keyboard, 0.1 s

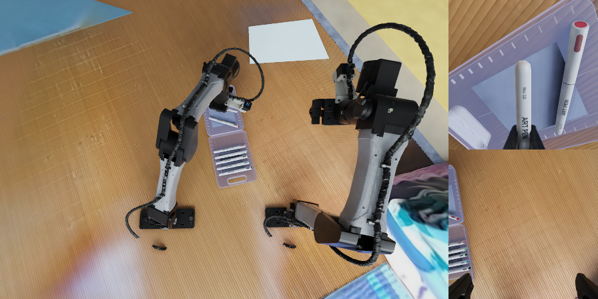R 292 578 296, 0 88 47, 100 -1 1, 93. L -11 823 441, 4 100 7, -30 8 -95, 11. Camera 878, 0 95 30, 100 0 0

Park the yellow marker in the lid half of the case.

L> x7
